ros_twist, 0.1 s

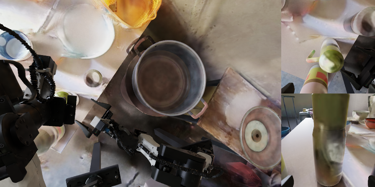R 294 209 74, 71 70 -2, 70 -71 1, 94. L 347 268 251, 20 -9 -98, -29 -96 3, 93. Camera 331 145 714, -1 -24 -97, -18 -96 24

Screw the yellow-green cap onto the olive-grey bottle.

right_twist: {linear: {x: 0.002, y: 0.005, z: -0.001}, angular: {x: 0.00, y: 0.00, z: 0.00}}
right_gripper: {position: 0.094}
left_twist: {linear: {x: 0.000, y: 0.000, z: 0.000}, angular: {x: 0.00, y: 0.00, z: 0.00}}
left_gripper: {position: 0.094}
